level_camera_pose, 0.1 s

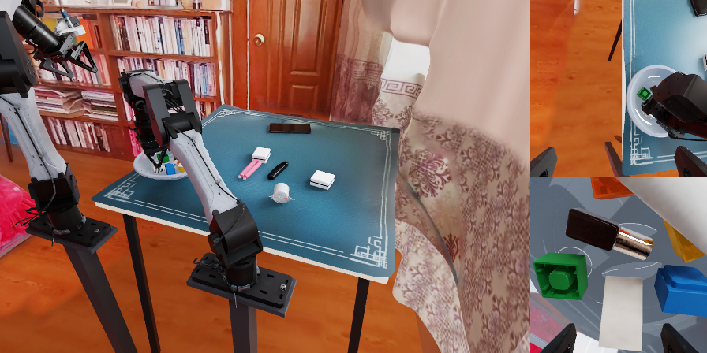R -343 468 838, -5 100 6, 52 8 -85, 70. L -509 212 874, 35 82 45, 92 -21 -33, 95. Camera 515, 0 54 84, 100 0 0
R414617460495600506552508415070 L373553468535582545592479467095

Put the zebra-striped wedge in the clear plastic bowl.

R417602455494599509552510415094
